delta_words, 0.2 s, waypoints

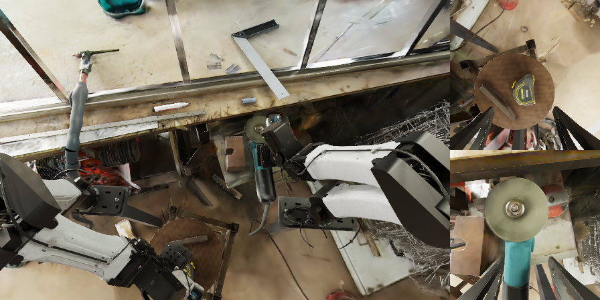R 149 727 287, -11 86 49, 99 4 15, 69. L -127 756 -68, 25 96 -15, -53 0 -85, 91. Camera 823, 0 93 37, 100 0 0

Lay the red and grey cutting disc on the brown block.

R right 25 up 21 away 17 tipaway 3 ccw 13 tipright 1 close 1 L right 0 open 1
